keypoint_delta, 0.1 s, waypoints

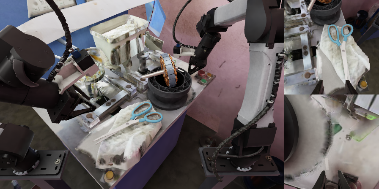R 224 461 605, -23 97 7, 32 1 95, 20. L -131 309 272, 56 72 40, 58 0 -81, 33. Camera 506, 0 71 70, 100 -1 0

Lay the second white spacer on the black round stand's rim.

R500500499498500498502500506 L500500500502500496497500504
